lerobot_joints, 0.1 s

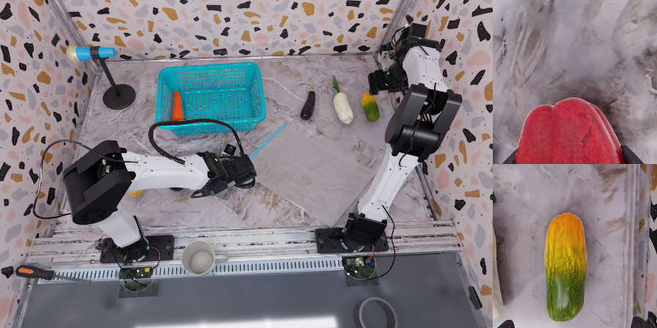R joints -20 118 105 -58 1 -21, 449 -467 127, 32 -12 -94, 1 -99 13, 69. L joints -65 94 52 -44 -28 -39, 189 89 33, 45 13 -88, -34 -89 -31, 61. Camera -187 8 842, 47 -2 -88, -4 -100 0
{"right_j1.pos": -19.7, "right_j2.pos": 118.0, "right_j3.pos": 105.4, "right_j4.pos": -58.0, "right_j5.pos": 0.7, "right_j6.pos": -21.1, "right_grip.pos": 78, "left_j1.pos": -64.9, "left_j2.pos": 93.8, "left_j3.pos": 51.8, "left_j4.pos": -43.6, "left_j5.pos": -28.0, "left_j6.pos": -39.3, "left_grip.pos": 69}

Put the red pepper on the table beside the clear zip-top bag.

{"right_j1.pos": -19.7, "right_j2.pos": 118.0, "right_j3.pos": 105.4, "right_j4.pos": -58.0, "right_j5.pos": 0.7, "right_j6.pos": -21.1, "right_grip.pos": 78, "left_j1.pos": -65.0, "left_j2.pos": 94.0, "left_j3.pos": 51.8, "left_j4.pos": -42.0, "left_j5.pos": -29.1, "left_j6.pos": -39.3, "left_grip.pos": 57}
